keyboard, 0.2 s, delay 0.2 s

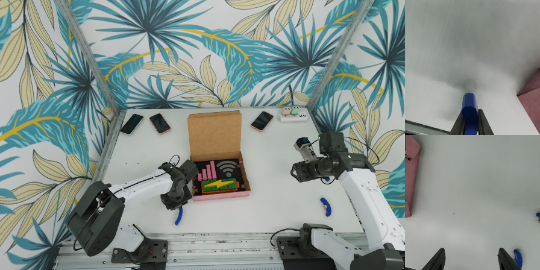R 362 688 368, -12 91 40, 96 0 27, 56. L -109 816 289, 0 100 0, 90 0 45, 13. Camera 859, -1 78 62, 100 2 0

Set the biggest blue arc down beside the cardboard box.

L> a2 f15 s1 x13
